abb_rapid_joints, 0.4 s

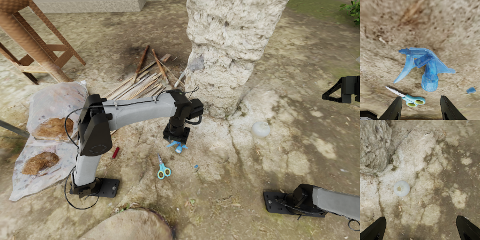R joints -14 77 99 -84 -6 -10, 275 -447 316, 48 0 -88, -2 -100 -1, 92. L joints -56 128 107 -80 8 -42, 202 64 64, -21 7 -97, -22 -97 -2, 52. Camera -24 8 622, 53 7 -84, 8 -100 -4
T_ROB_R: MoveAbsJ [-13.5,76.7,99.0,-83.9,-6.5,-10.4], vmax, fine, tool0;
T_ROB_R: g_MoveTo 92.2;
T_ROB_L: MoveAbsJ [-55.7,128.2,107.5,-79.5,7.9,-42.1], vmax, fine, tool0;
T_ROB_L: g_MoveTo 52.5;

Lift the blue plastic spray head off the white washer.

T_ROB_L: MoveAbsJ [-56.3,129.2,107.7,-79.1,8.7,-42.4], vmax, fine, tool0;
T_ROB_L: g_MoveTo 51.6;
